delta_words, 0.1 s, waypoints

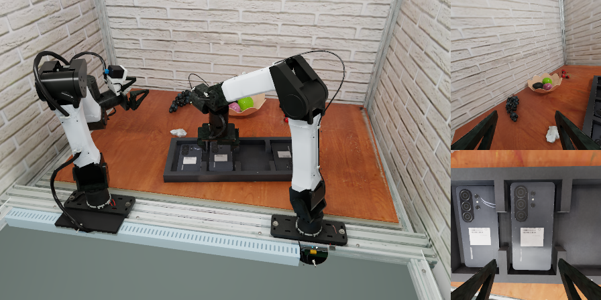R -24 616 853, -3 95 31, 100 2 2, 81. L -298 474 1022, 73 -10 68, 68 24 -70, 76. Camera 701, 0 59 81, 100 0 0

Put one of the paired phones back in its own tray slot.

R right 4 down 9 away 27 tipnear 4 tipright 3 close 1 L right 0 tipaway 0 open 1
